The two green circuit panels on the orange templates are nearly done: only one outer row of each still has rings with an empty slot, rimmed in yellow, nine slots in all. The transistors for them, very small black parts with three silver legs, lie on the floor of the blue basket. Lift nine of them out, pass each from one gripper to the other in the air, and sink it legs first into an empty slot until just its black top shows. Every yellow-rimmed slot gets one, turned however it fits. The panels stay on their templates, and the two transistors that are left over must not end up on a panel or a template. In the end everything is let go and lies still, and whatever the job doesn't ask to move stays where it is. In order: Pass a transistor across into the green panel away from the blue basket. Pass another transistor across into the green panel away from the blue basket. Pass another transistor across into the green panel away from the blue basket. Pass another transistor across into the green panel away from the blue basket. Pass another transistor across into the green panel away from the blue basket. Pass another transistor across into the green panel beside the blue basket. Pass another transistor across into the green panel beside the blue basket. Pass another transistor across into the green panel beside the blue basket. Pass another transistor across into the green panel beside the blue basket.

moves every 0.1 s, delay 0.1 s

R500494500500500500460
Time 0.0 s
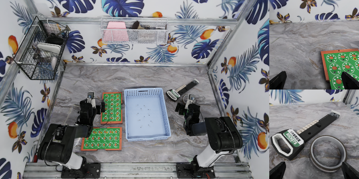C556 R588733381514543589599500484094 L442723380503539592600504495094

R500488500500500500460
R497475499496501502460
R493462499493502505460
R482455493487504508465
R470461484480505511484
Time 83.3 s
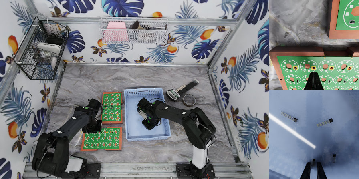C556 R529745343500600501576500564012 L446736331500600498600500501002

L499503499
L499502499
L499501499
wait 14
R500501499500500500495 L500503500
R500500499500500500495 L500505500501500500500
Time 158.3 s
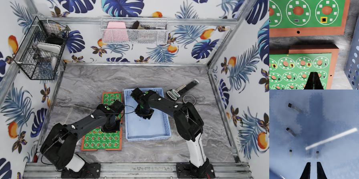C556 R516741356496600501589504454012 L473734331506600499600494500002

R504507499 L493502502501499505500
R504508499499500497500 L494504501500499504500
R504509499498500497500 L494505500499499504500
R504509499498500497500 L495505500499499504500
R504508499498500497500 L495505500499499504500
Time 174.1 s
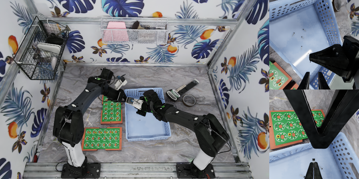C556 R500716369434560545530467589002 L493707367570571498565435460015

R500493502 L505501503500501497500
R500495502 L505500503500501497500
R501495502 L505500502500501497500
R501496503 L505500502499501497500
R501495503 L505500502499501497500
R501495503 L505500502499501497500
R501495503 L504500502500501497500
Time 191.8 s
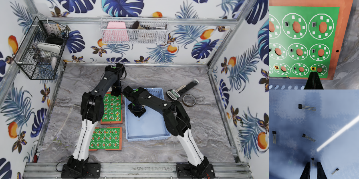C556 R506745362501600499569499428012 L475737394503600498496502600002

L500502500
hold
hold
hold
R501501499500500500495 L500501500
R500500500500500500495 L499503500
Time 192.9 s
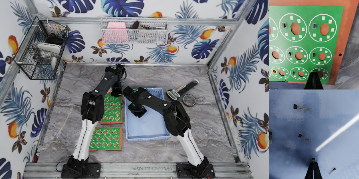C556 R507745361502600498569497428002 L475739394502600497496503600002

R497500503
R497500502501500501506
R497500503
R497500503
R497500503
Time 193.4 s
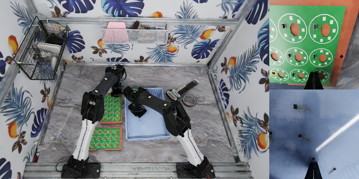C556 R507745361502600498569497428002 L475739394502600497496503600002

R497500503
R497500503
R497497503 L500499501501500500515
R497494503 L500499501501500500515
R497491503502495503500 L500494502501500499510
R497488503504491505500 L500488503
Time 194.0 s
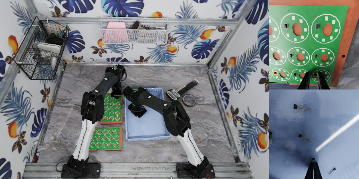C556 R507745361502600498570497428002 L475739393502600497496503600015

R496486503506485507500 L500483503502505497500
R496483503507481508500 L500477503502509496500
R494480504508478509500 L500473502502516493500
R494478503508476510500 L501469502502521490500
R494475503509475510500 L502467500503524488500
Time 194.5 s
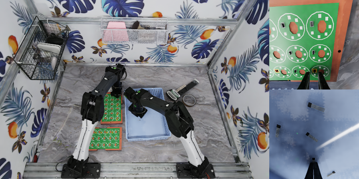C556 R507745361497600504583505444002 L476737393504600497508503600015

R493472503509475511500 L501464500504525487500
R492469504510475512500 L501461498505526486500
R490466505511475513500 L503463495505527486500
R488464506512475513500 L504466491505527486500
R485462508513475514500 L505470489506527487500
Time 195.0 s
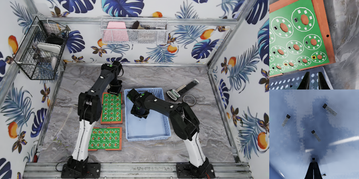C556 R510744360492599508594510467002 L477730393515599497533498594015

R484462508513475514500 L505471490507527486500
R485462507513474513500 L506470493509527485500
R485462507514474513500 L507469496511527485500
R485462507514475513500 L507469495511526485500
R485462507515475513500 L508470495512526485500
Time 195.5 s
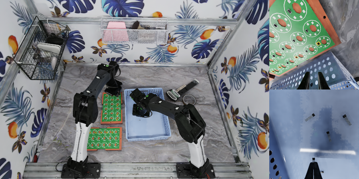C556 R509740361482597516598519499002 L478724387527596494562488578015

R484461508516475513500 L508470494513526485500
R484461508517475512500 L508470494514525484500
R483460508517475512500 L508470494515525484500
R483460508518475512500 L509469495516525484500
R483460508518475512500 L509470496516525484500
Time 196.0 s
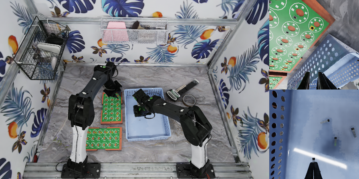C556 R508737362473593523594521528002 L480720381538592493578472556015

R483460508518475511500 L510470496517525484500
R482459508519475511500 L510471495517524484500
R482458508520476511500 L509471494518524484500
R483458507520476511500 L510469494519524483500
R483457508521476511500 L510469494520523483500
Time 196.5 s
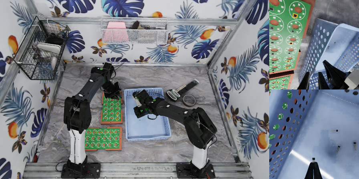C556 R507734363464589529583516554002 L482715376548588492585456528015

R483457509521476511500 L511469495520523483500
R483457508522476511500 L511470495521523483500
R482456507522477511500 L511470495521522483500
R482455507523477510500 L511471494522522483500
R481454507524477510500 L512470494523522483500
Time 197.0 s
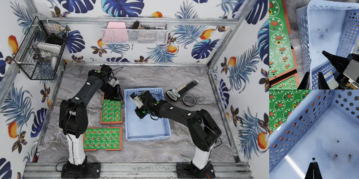C556 R507732365456583534569507572002 L485712371556582492582443502015

R482454508525477510500 L513470495524521482500
R483454507525478509500 L513470495524521482500
R483454507525478509500 L515473495522518483500
R482453507525478509500 L517474496520516485500
R484455506520483510500 L514477499516511488500
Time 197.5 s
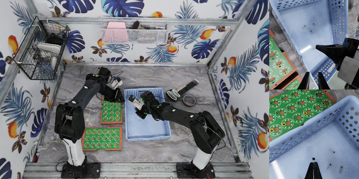C556 R505728366448575540549488586002 L487709366566575494571435472015

R484456505519484509500 L514480503512507490500
R485456504519485509500 L515483503510505491500
R485457504519485509500 L516486503508504492500
R486459503515488509500 L514485503507504492500
R486457504515488509500 L513484504507503492500
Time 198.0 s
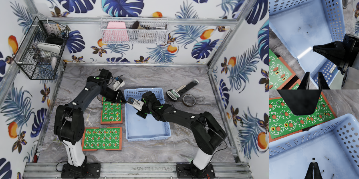C556 R504726368443570543538475589002 L490710366567574495568435465015

R486456503515489509500 L513485504506502492500
R487457503514490510500 L512486503505502493500
R488458502511491510500 L512485503505502493500
R488459502509493510500 L511484504505502493500
R488460501507494510500 L510485504505502493500
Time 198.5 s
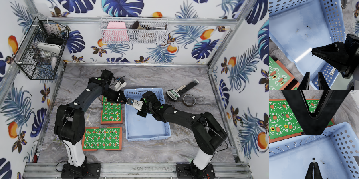C556 R503724369441567545532468589002 L492711366568573495567435464015

R488460501507494510500 L508485503504502493500
R488460501507494510500 L507485503504502494500
R488460501507494510500 L507484503504502494500
R488460501506495510500 L507484503504502494500
R488460501506495510500 L507484503504502494500
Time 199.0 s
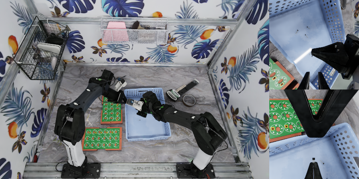C556 R503724369441567545531468589002 L492711366568573496567435463015

R488460501506495510500 L507484503504502494500
R488460501506495510500 L507484503504502494500
R488460501506495510500 L507485503504502494500
R488460501506495510500 L506486503504501495500
R489464502506495509500 L504488503504501496500
R491473502505496507500 L503489503503501497500
R495487502502498504500 L502490502503500498500
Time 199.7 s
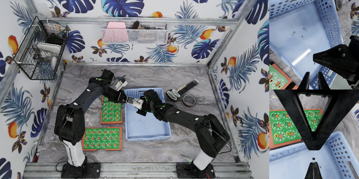C556 R500715369434560546531466589002 L494709367571570496564433462015

R498497501 L501491502502500498500
R499498501 L501491502
R499498501 L501492502
R499498501 L501492502
R499498501 L501492502
R499498501 L501492502
R499498502 L501492502
R499499502 L501492502
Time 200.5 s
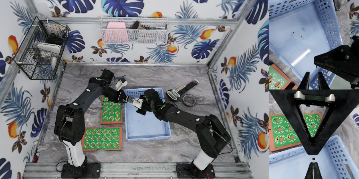C556 R500714369433559545530466589002 L494708367572570496563433462015

L501493502
L500496502
hold
hold
hold
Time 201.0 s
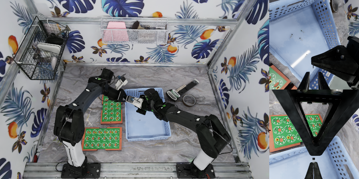C556 R499714369433559546531466589002 L494706367572569497562433460015

hold
L502505500501501500500
L504507499
L504508499
L505510497501502500500
L506513496501502500500
L504513495
L505512496501502500500
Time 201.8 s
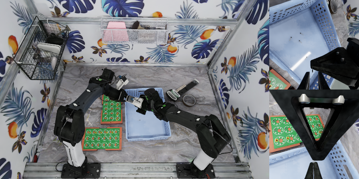C556 R499713369433558546531466589002 L496707368573568498561433457015

L504510497
L504509497
L504509496500501500500
L502509496
L501509495
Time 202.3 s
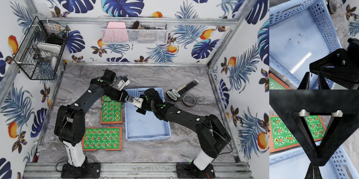C556 R499713369433558546531466589002 L498708368574568499560434455015

L500508496
L500508495
L500508495
L500508495
L500507495
L500507495
L500507495
L500507495
L500507495
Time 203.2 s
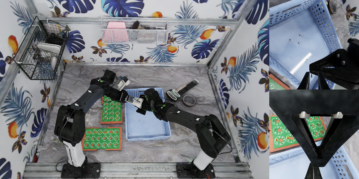C556 R499714369433559546531466589002 L498708368574567499560434455015

L500506495
L500504497
hold
hold
hold
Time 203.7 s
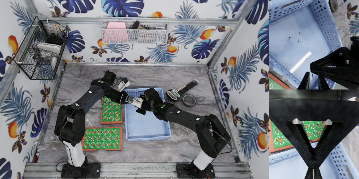C556 R499714369433559546531466589002 L498710367574568498560434456015

L500501500500500500495
L500501500500500501495
L500501500500500501494
L500501500500500501495
L499501501500500501495
L500500500500500500495
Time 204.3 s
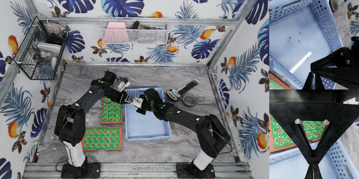C556 R499714369433559545530466589002 L497710367573569499561434455002

hold
hold
R500500500500500500528
R500500500500500500528 L501499500500500499506
R500499500500500500517
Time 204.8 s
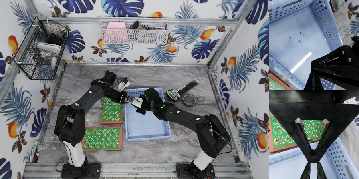C556 R499714369433559545531466589029 L498710367573568498561434455002

hold
hold
hold
R502498498500500500495 L497498500
R504496497500500500495 L494496500
R507495495496503501492 L492494500497497502500
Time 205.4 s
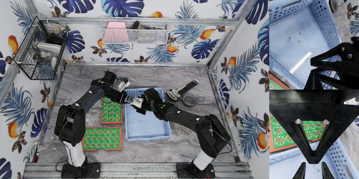C556 R499714369433559546531466589025 L498710367574568498560434455002

R509493494492505501492 L490493499493494504500
R512494493486510502492 L488494500489490506500
R513492492481513503494 L485494504488486508500
R513493491479516504500 L483497506487484510500
R514496490478518504500 L481499506486483512500
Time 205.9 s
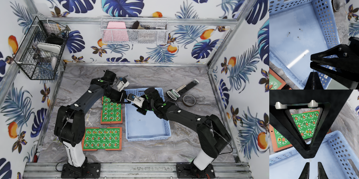C556 R501714368436564543540480589014 L496708365571570496566432469002

R513500488477519503500 L479501507485482512500
R513502488477520503500 L479503508485481512500
R512502489478521502500 L478508507484480513500
R511503489478522502500 L479511507484480513500
R511505489478522501500 L480512508484480513500
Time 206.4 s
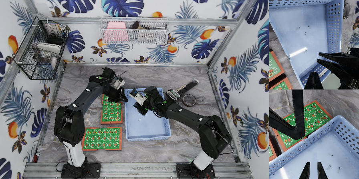C556 R504716366442572538560506580014 L492706366565576498576435492002

R510506489478523500500 L480514509484479513500
R509509488478523499500 L480517510484479514500
R508512487478523499500 L479519510484479514500
R507517486478523498500 L479519510484479514500
R508519486478523497500 L479519510485478514500
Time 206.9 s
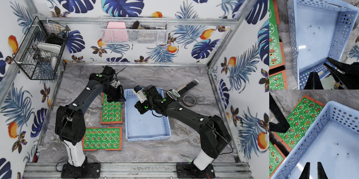C556 R505715364447577535576524561014 L490707368558582499581443516002

R508518486479523496500 L479518509486478514500
R508516487480524496500 L480519509486478514500
R508516487480524496500 L480519509486477514500
R508516487480525496500 L481520509486477514500
R508517487481525495500 L481520508487477514500
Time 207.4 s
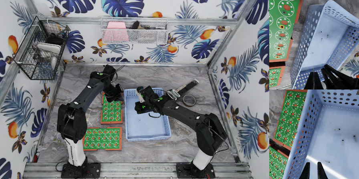C556 R506720361456585528589536528014 L486710370548588500579457544002

R508517486481525494500 L482519508487477514500
R508516486482525494500 L483520507488477514500
R509516486483526493500 L483520507488477514500
R510516486483526493500 L483521506488477514500
R510516487484527492500 L484520507489477514500
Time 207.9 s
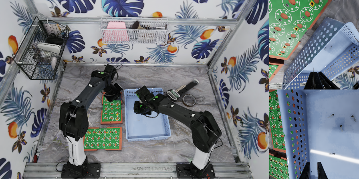C556 R505723358464591522592538494014 L483713373540592501568470567002

R510517487484527492500 L484520506489477514500
R511517487485527491500 L485520505490477514500
R511516486485527491500 L485521504490477515500
R512516486486527490500 L486522503490477515500
R512515486486527490500 L486522503491477515500
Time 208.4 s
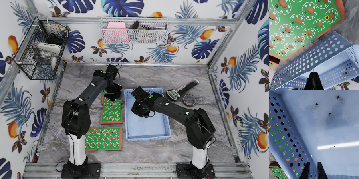C556 R505727356473595515586531459014 L481716376531595502550482584002

R512516486487527489500 L485522502491477515500
R513516487487527488500 L485521502492476515500
R513516486487527487500 L485521502492476515500
R514516487488527487500 L486521502493476515500
R515516486488528486500 L486522501493476515500
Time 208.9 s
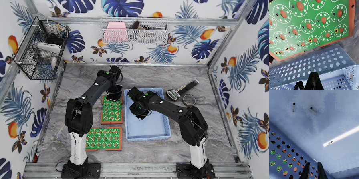C556 R504731356481598509569520431014 L480721377522598502528492596002

R515516486489528486500 L486522500494476516500
R516516487489528485500 L487522500494476516500
R516516487491523486500 L487521501495478515500
R517515487492519486500 L487521501495480514500
R517515487494513488500 L486521500496486512500
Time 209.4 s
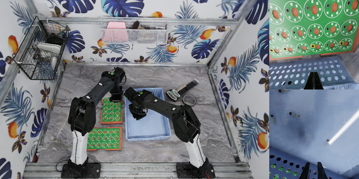C556 R504736356489599503546508411014 L480725377512599502504497600002

R516514487496507489500 L487520500496491510500
R515511488497503490500 L488518499497495509500
R515513488497501491500 L488520498496497509500
R515516488497500491500 L488523497496498509500
R515516488497500491500 L488523496495499509500
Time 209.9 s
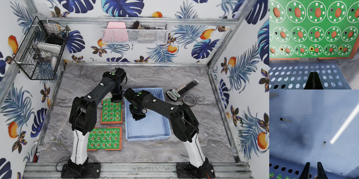C556 R504737355490600502540506409014 L480727379510599504497496600002

R515517488497500491500 L488523496495499508500
R515516488497500491500 L488522496496499508500
R515514488497499491500 L488520496496499508500
R515513488497499491500 L488518495495499508500
R515512488497499491500 L488515496496499508500
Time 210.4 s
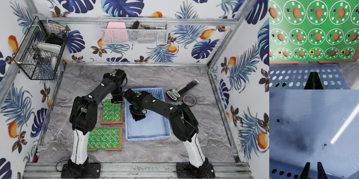C556 R504739355491600502539506408014 L480729379510599504497497600002

R515511488497499491500 L488515496496499508500
R515511488497499491500 L488515496496499508500
R515511488497499491500 L488515495495499508500
R515511488497499491500 L488515495495499508500
R515511488497499491500 L489513495495499507500
R515511488497499491500 L490510495496499507500
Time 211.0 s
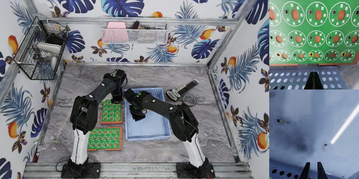C556 R504739355491600502540506408014 L479731379508600503497497600002

R514510488497499491500 L490509495496499506500
R512506490497499493500 L491509495496499506500
R508502494498500496500 L491509495496500506500
R506500497 L491509495496500506500
R505500497 L491509495496500506500
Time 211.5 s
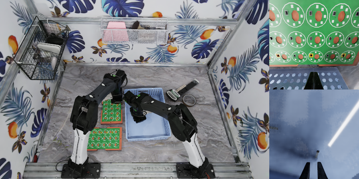C556 R506742353497600500541502409014 L479731379508600503496497600002

R505500497 L491509495496500506500
R505500497 L491509495496500506500
R505500497 L493507496497500505500
R505500497 L495502498498500503500
R504500498 L498498500
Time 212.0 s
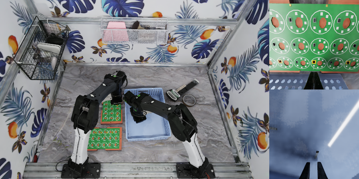C556 R506742353497600500541501409014 L477734377503600499496501600002

R504499498 L499498501
R504499498 L500498501
R503499498
R503499498
R503499498
R503499498
R503501500500500498500 L499501503
R504503501501500498500 L498503504501500501500
R504504501 L498505503
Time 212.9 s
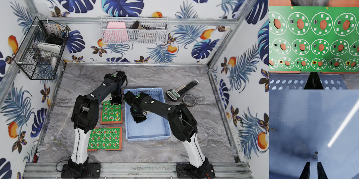C556 R507742353498600500541501409014 L477733377503600499496501600002

R503505500500500498500 L498506502
R502505501 L499505502500500501500
R501504501 L499506501
R500503501 L499506501
R500502502 L500504501
